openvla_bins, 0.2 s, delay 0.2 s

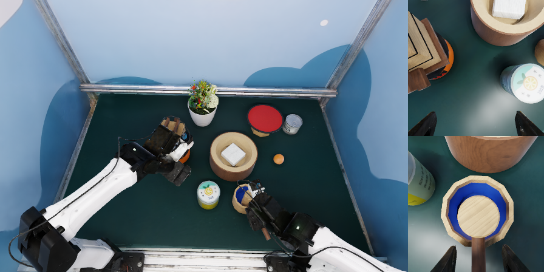R 175 250 818, -20 1 98, 94 -28 19, 51. L -89 105 800, 30 21 93, 76 54 -37, 85. Camera 901, 1 -56 -83

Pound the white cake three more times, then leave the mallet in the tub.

128 128 128 128 128 128 136 128 128 128 128 128 129 233
